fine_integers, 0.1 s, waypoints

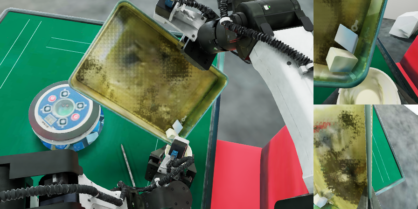R 407 30 292, 39 55 -73, 92 -27 28, 3. L 251 -7 76, 93 -18 -33, -20 -98 -2, 65. Camera -4 -3 720, 51 11 -85, 22 -98 1
40736,3022,29175,-21230,-17657,-10420,294,25146,-711,7642,24721,-2614,17514,6460

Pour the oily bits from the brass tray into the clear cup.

40602,3452,31618,-20627,-17678,-11644,0,25149,-772,7745,24611,-2509,17538,4956
